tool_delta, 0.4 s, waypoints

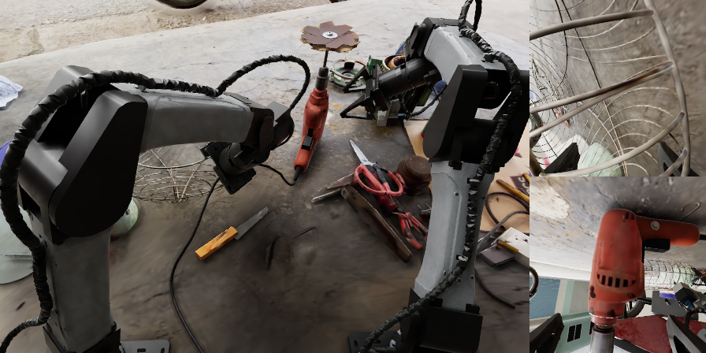R 203 400 586, -77 60 22, -22 7 -97, 93. L -104 476 426, -48 77 42, 54 64 -55, 71. Camera 551, 0 76 65, 100 -1 0

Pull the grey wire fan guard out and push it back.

R500500500500500500500 L500495498503501499522
